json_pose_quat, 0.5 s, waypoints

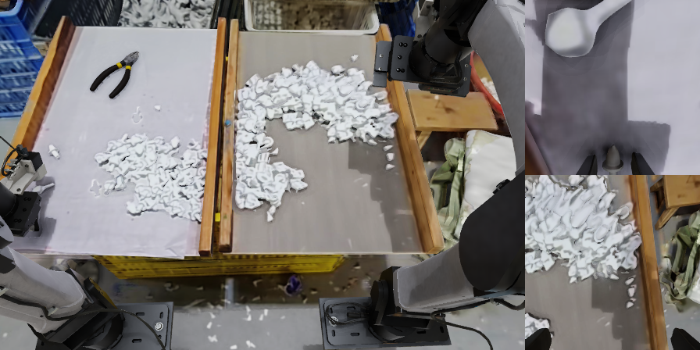R 339 -268 617, 40 -7 -91, -17 -99 0, 92. L 168 390 428, -3 0 -100, -10 -99 0, 27. Camera -87 -2 1063, 49 -4 -87, -3 -100 3
{"right": {"position": [0.339, -0.268, 0.617], "rotation": [0.019, 0.975, -0.082, 0.206], "gripper": 0.092}, "left": {"position": [0.168, 0.390, 0.428], "rotation": [0.001, 0.999, -0.052, -0.013], "gripper": 0.027}}

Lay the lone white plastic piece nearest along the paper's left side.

{"right": {"position": [0.338, -0.268, 0.616], "rotation": [0.017, 0.974, -0.085, 0.207]}, "left": {"position": [0.217, 0.358, 0.568], "rotation": [0.017, 0.990, -0.003, 0.139], "gripper": 0.061}}
